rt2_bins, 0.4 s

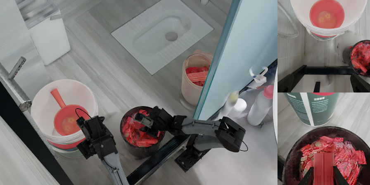R 254 -96 270, 62 35 -71, 53 -84 5, 32. L 273 167 506, 48 1 -87, 1 -100 0, 92. Camera -224 349 1874, 35 -31 -89, -66 -75 0

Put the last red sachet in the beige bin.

0 129 121 130 126 126 116 197 128 128 128 128 128 128 0
